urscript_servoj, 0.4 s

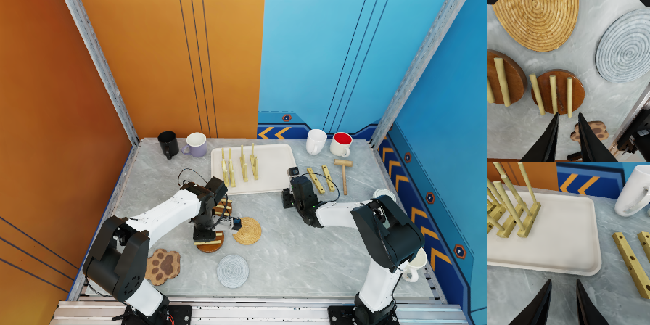R joints 27 106 48 19 13 9, 429 -129 49, 79 14 -60, 19 -98 2, 34. L joints -29 91 61 -61 0 56, 230 172 70, 0 0 -100, -100 -7 0, 28. Camera -129 51 874, 65 0 -76, 0 -100 0
servoj([0.4703, 1.8537, 0.8464, 0.3354, 0.2335, 0.1616]) # right
rq_move(163) # right
servoj([-0.5136, 1.5838, 1.0682, -1.0575, 0.0086, 0.9827]) # left
rq_move(177) # left

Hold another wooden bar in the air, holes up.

servoj([0.2360, 1.7663, 0.7188, 0.4810, -0.0217, -0.0161]) # right
